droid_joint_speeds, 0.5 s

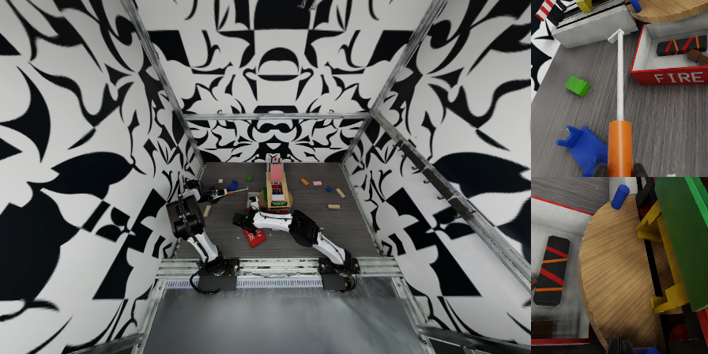R joints 70 142 114 -63 58 60, 299 90 69, 79 -30 -53, -5 -90 42, 0. L joints 25 106 64 -31 61 106, 384 316 112, 47 -75 -47, -84 -21 -50, 15. Camera -116 79 904, 62 -1 -78, -1 -100 1

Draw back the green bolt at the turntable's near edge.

[0.00, -0.27, -0.43, 0.37, -0.09, -0.25, 1.00, 0.00, 0.00, 0.00, 0.00, 0.00, 0.00, 1.00]
